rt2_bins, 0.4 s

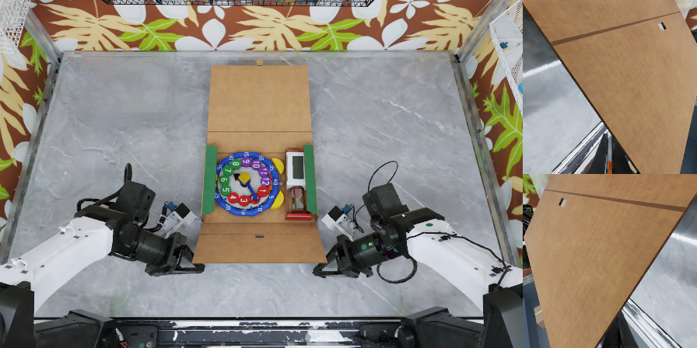R 134 -124 68, -23 78 -58, -5 -60 -80, 0. L 142 123 67, -22 -77 -60, 1 -62 79, 0. Camera -4 -2 854, 41 -1 -91, -1 -100 0

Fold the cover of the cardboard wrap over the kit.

0 163 128 157 128 126 128 255 161 127 157 128 127 127 255
